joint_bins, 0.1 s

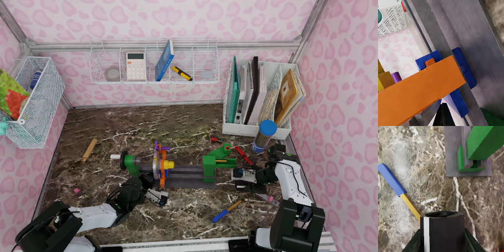R joints -18 81 54 -68 -32 -102, 221 -280 104, 7 53 -84, 99 -12 1, 46. L joints -42 85 19 38 -13 102, 296 89 71, 79 -41 -46, -24 48 -84, 0. Camera -88 -45 979, 57 -3 -82, -5 -100 0

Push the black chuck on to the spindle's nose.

127 125 130 121 128 134 6 126 130 130 128 126 127 0
